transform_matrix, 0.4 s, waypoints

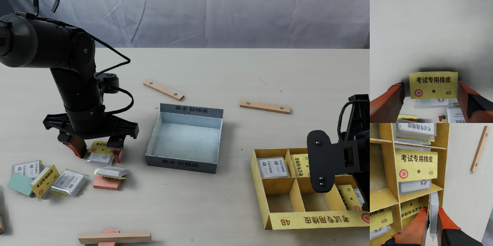R 331 -259 64, 59 -1 -81, 81 4 59, 11. L 376 157 13, 0 -3 -100, -16 -99 3, 66. Camera -11 -12 476, 71 2 -71, 2 -100 -1
right matrix: -0.028 0.807 0.590 0.331 0.999 0.041 -0.008 -0.259 -0.031 0.589 -0.808 0.064; gripper: 0.011
left matrix: 0.988 -0.157 0.002 0.376 -0.157 -0.987 -0.026 0.157 0.006 0.025 -1.000 0.013; gripper: 0.066

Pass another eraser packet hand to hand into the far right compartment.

right matrix: -0.028 0.811 0.585 0.329 0.999 0.042 -0.010 -0.260 -0.033 0.584 -0.811 0.062; gripper: 0.000
left matrix: 0.987 -0.160 0.002 0.375 -0.160 -0.987 -0.033 0.156 0.008 0.032 -0.999 0.012
